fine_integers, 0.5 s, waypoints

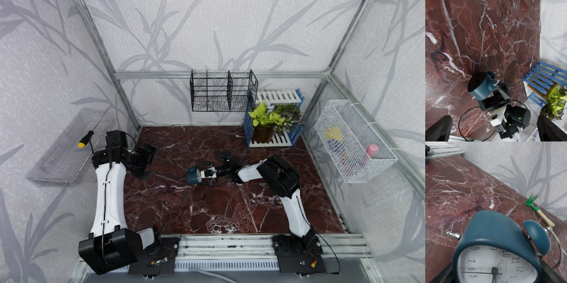R 308 126 78, -6 96 -26, 85 19 49, 79. L 275 298 260, 51 -37 -78, 71 -33 62, 92. Camera -140 54 874, 65 0 -76, -1 -100 -1
30750,12598,7822,-9798,-18477,-13597,7934,27500,29793,26030,21285,13009,3363,9175

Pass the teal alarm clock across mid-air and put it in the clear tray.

32121,18040,14036,-6823,-16196,-16185,3885,27767,28504,21836,18447,14247,1275,9172
